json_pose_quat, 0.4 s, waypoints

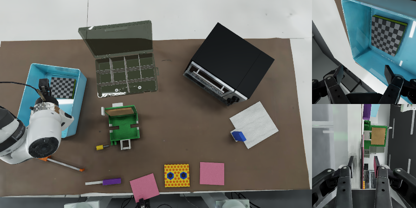R 122 79 -2, 96 30 1, -1 2 100, 38. L 627 463 168, 64 41 -65, -75 11 -66, 80. Camera 458 19 877, 14 -1 -99, -1 -100 1
{"right": {"position": [0.122, 0.079, -0.002], "rotation": [0.427, 0.412, 0.572, 0.566], "gripper": 0.038}, "left": {"position": [0.627, 0.463, 0.168], "rotation": [0.405, -0.660, 0.625, -0.098], "gripper": 0.080}}

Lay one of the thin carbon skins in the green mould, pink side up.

{"right": {"position": [0.122, 0.078, -0.002], "rotation": [0.423, 0.414, 0.571, 0.569]}}
